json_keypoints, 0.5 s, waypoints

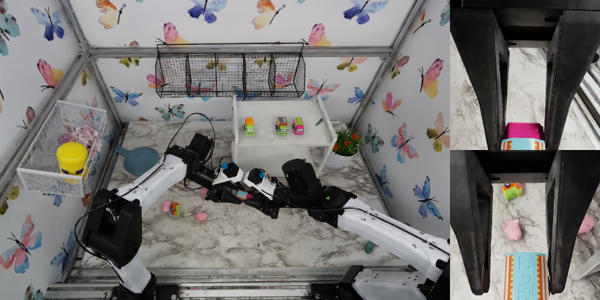R 228 -12 215, 29 78 -56, 94 -35 0, 25. L 235 18 217, -31 -86 -41, -94 33 0, 35. Camera -126 68 872, 63 -1 -77, -1 -100 1
{"right": {"points": [193.5, -105.5, 281.9, 206.9, -4.6, 214.5, 249.5, -20.4, 214.6]}, "left": {"points": [272.0, 121.4, 265.8, 209.5, 27.2, 217.2, 261.2, 8.9, 217.2]}}

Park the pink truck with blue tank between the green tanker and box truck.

{"right": {"points": [191.1, -113.6, 292.1, 215.4, -22.2, 215.5, 250.8, -41.9, 213.9]}, "left": {"points": [277.8, 149.1, 274.7, 214.7, 58.7, 219.8, 266.7, 41.3, 216.2]}}
